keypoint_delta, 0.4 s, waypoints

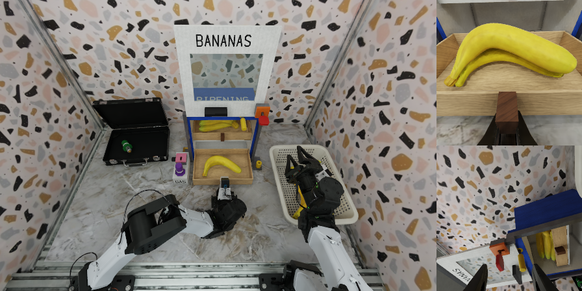R 268 534 409, -13 -5 99, -36 93 0, 50. L 31 769 411, -2 26 97, 100 0 2, 16. Camera 795, 1 77 64, 100 -1 0

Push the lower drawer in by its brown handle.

R500496496497492495503485501 L501495566485491502517491503
